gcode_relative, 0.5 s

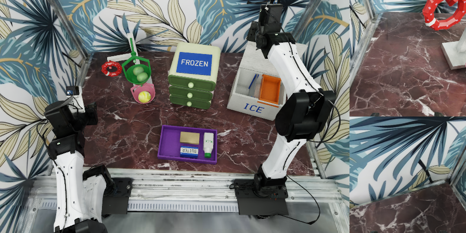R 561 -320 308, 84 -28 -47, -32 -95 0, 50. L 266 363 210, 87 8 -48, 8 -100 -2, 44. Camera -127 11 844, 48 3 -88, 1 -100 -2

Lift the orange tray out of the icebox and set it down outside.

T1 G91 G1 X0.4 Y0.7 Z-1.2 A0.5 B0.2 C-0.2 S65.9
T2 G91 G1 X0.0 Y0.0 Z0.0 A0.0 B0.0 C0.0 S45.3
